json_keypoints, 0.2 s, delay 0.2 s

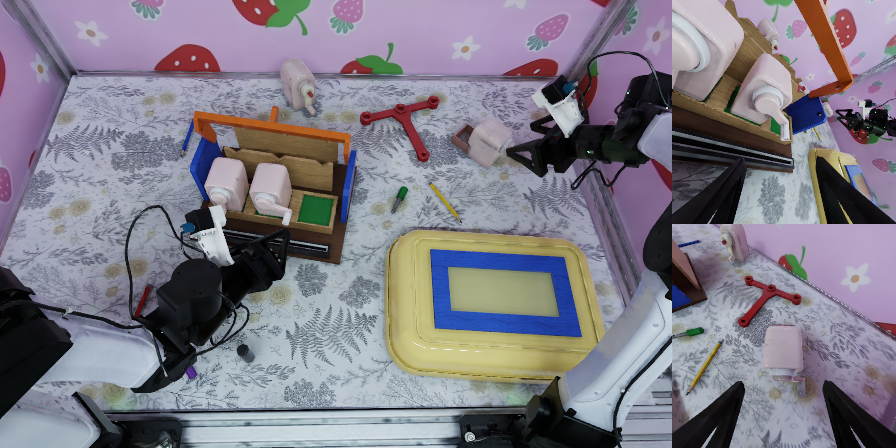R 493 -380 101, 57 55 -62, 70 -71 1, 80. L 292 85 86, 83 -48 -29, -14 -68 72, 69. Camera 0 -3 696, 47 -3 -88, -2 -100 3
{"right": {"points": [425.1, -446.3, 174.8, 457.9, -345.0, 100.3, 528.1, -415.8, 101.7]}, "left": {"points": [193.4, 142.5, 121.2, 286.1, 54.4, 117.9, 298.8, 115.3, 53.9]}}

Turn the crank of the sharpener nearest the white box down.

{"right": {"points": [425.2, -446.2, 175.0, 458.3, -345.4, 100.4, 527.7, -415.5, 101.7]}, "left": {"points": [213.2, 124.6, 119.6, 305.8, 40.9, 110.6, 314.8, 86.4, 57.3]}}
